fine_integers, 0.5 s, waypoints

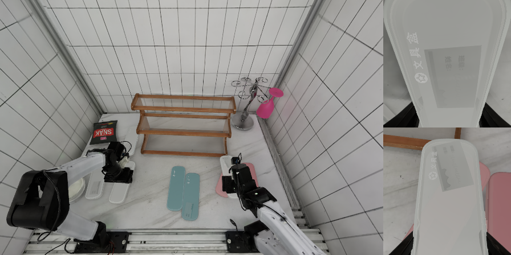R 235 -252 67, 61 4 -79, 6 -100 0, 72. L 252 287 13, -1 0 -100, -7 -100 0, 72. Camera -56 -59 791, 65 0 -76, -1 -100 0
23505,-25215,6737,-29550,-939,-10001,7213,25212,28709,1310,-31394,1098,148,7212

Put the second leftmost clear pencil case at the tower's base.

23501,-25195,6737,-29551,-951,-9995,3110,25481,25920,7122,-31404,864,139,3178
